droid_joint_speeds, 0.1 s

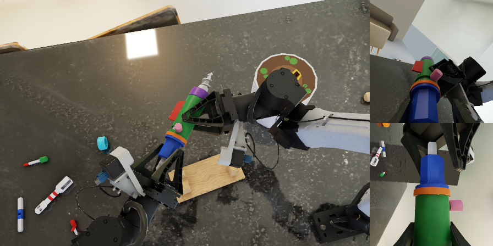R joints 34 93 41 60 -55 -89, 257 -9 261, 2 100 7, -10 -7 99, 40. L joints -70 67 23 49 -28 -34, 198 41 270, 74 -66 8, -57 -57 59, 51. Camera 5 8 844, 39 -2 -92, -24 -97 -8

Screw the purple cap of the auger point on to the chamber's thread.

[0.01, -0.01, -0.01, 0.00, 0.02, 0.00, 1.00, 0.05, -0.02, 0.01, -0.01, 0.09, -0.02, 0.43]
